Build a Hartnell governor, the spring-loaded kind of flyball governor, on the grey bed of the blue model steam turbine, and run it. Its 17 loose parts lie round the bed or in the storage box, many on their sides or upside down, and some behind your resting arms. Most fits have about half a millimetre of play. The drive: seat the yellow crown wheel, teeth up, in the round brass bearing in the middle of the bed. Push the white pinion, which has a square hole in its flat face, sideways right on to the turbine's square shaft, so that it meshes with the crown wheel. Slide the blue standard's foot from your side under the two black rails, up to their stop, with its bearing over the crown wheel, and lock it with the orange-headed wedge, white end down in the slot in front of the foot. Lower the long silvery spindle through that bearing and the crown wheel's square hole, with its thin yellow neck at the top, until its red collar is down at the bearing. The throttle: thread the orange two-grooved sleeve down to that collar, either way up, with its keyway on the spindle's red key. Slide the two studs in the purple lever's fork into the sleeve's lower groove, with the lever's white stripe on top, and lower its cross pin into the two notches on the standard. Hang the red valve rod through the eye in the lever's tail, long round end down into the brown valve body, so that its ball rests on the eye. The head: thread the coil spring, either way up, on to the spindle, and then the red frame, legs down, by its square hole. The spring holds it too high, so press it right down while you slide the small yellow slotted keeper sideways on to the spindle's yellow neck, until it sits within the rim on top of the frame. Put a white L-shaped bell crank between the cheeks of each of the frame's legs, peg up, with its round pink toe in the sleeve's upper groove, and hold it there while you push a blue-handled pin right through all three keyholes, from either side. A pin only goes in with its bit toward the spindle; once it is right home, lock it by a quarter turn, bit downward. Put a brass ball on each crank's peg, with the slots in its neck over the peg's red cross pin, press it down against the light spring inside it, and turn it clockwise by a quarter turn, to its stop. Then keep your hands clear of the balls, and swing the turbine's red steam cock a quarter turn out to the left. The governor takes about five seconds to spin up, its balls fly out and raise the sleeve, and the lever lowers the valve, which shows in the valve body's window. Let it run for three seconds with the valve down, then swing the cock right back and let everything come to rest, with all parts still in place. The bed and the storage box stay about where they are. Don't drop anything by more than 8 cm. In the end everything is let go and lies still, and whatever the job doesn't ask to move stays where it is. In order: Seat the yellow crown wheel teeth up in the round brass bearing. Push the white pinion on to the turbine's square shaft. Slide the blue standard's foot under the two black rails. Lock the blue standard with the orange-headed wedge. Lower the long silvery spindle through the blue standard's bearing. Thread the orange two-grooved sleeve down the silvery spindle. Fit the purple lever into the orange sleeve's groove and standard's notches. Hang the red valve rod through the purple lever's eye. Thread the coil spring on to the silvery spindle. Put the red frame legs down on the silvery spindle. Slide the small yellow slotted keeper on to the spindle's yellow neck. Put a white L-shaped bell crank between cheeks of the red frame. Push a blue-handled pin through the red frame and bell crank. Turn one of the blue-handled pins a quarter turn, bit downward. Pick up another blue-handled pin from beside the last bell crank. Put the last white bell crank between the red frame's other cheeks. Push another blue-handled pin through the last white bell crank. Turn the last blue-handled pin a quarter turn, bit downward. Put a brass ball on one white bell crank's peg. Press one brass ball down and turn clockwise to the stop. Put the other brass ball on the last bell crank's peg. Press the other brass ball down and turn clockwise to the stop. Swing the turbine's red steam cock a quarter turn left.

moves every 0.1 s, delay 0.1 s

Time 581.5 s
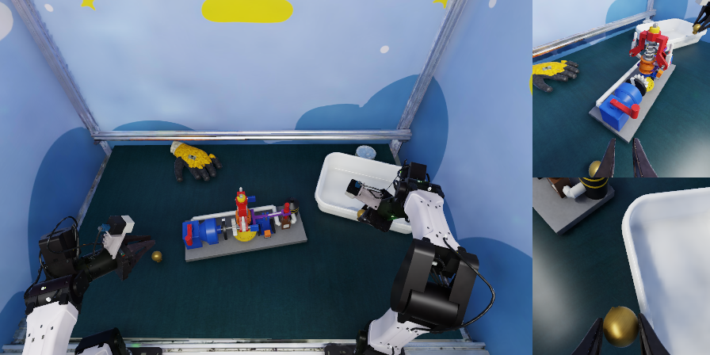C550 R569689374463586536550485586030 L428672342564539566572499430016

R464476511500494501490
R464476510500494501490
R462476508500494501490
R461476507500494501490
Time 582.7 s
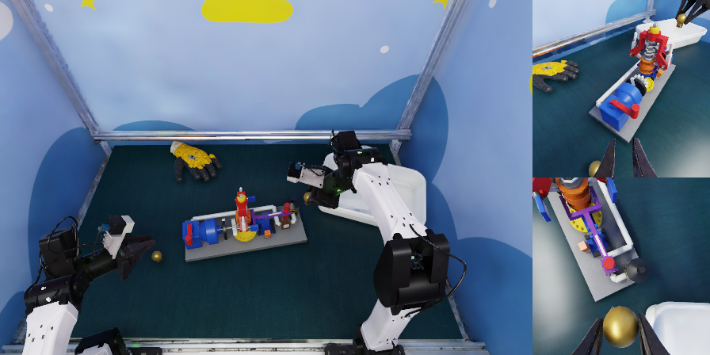C550 R528674377454586522523487596030 L428672342564539566572499430016

R461478492501495501490
R462478492501495501490
R462479490501494502490
R462479488501494502490
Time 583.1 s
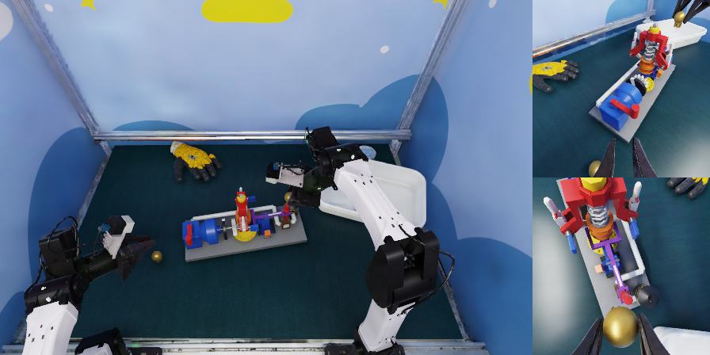C550 R514670374452586518514488598030 L428672342564539566572499430016

R463480487501495502490
R463480485501495502490
R463480484501495502490
R464481483501495502490
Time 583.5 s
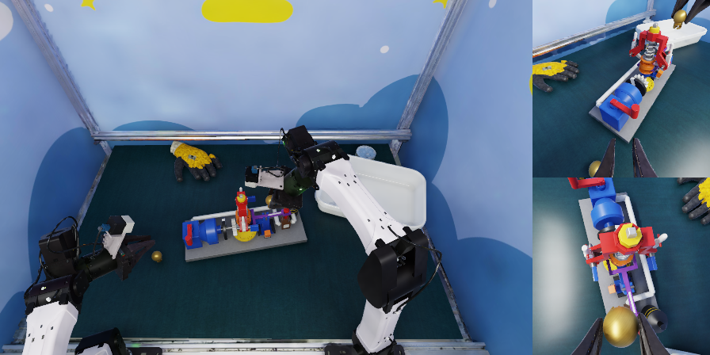C550 R502666368450586512505489599030 L428672342564539566572499430016

R476484490501497502490
R480488491501498502490
R482491493501498502490
R480491493502498502490
